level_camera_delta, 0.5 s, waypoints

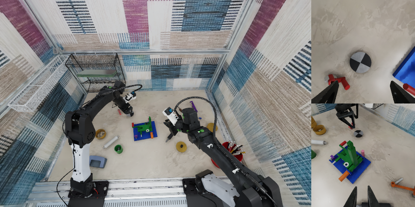R 55 610 345, -65 55 52, 63 1 77, 15. L -212 693 507, 21 96 21, 69 1 -72, 81. Camera 794, -1 78 62, 100 1 0

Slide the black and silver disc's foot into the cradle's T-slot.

R500500500500500500501 L493531506495494503501
